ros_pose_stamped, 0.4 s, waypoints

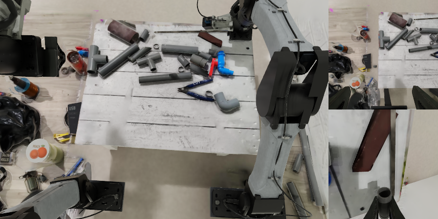R 537 -198 45, 32 0 -95, 95 0 32, 16. L 275 268 306, 47 -2 -88, 0 -100 2, 92. Camera 55 0 721, 28 3 -96, 5 -100 -1
right_pose: {position: {x: 0.5365, y: -0.1977, z: 0.0447}, orientation: {x: 0.699, y: 0.697, z: 0.113, w: 0.116}}
right_gripper: {position: 0.0160}
left_pose: {position: {x: 0.2750, y: 0.2683, z: 0.3064}, orientation: {x: 0.971, y: 0.001, z: 0.241, w: 0.012}}
left_gripper: {position: 0.0922}

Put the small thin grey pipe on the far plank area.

right_pose: {position: {x: 0.5403, y: -0.2031, z: 0.0165}, orientation: {x: 0.699, y: 0.698, z: 0.107, w: 0.111}}
right_gripper: {position: 0.0092}
left_pose: {position: {x: 0.2751, y: 0.2682, z: 0.3065}, orientation: {x: 0.970, y: 0.001, z: 0.241, w: 0.012}}
